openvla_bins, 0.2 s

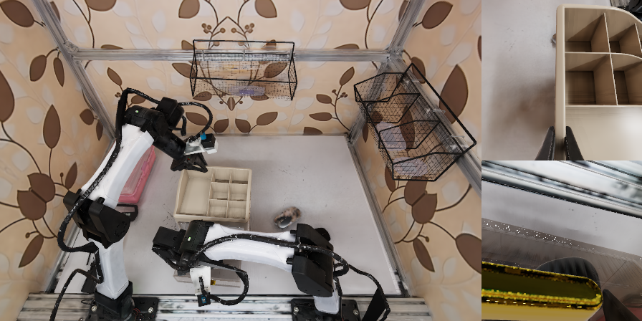R -120 300 749, -10 50 86, -97 13 -18, 78. L -112 21 763, 64 53 56, -9 77 -63, 9. Camera 883, -1 -63 -78

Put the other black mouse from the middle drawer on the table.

127 128 128 129 128 128 182 128 128 128 128 128 128 8
